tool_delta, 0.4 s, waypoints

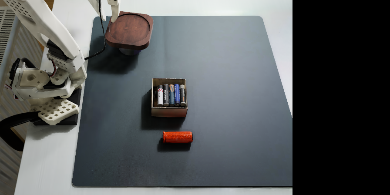R -67 395 426, 1 100 0, -99 1 17, 12. Camera 476, 0 85 52, 100 0 0

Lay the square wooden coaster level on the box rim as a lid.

R499502514500500500501
